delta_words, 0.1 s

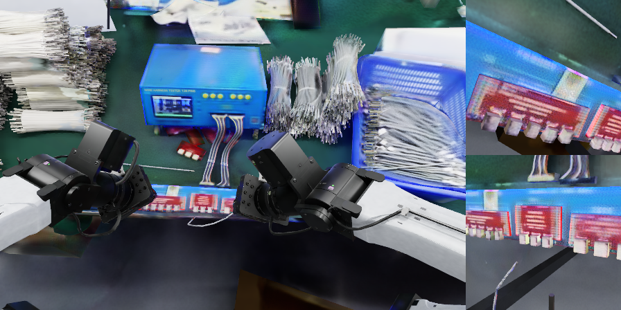R 29 576 223, -51 83 24, 85 53 -5, 2. L -154 611 247, 30 91 28, 84 -39 37, 28. Camera 698, 3 87 50, 100 -3 0

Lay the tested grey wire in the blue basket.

R right 59 up 61 away 10 tipnear 2 tipright 2 close 2 L left 27 up 9 away 33 tipnear 6 ccw 18 tipleft 5 open 1
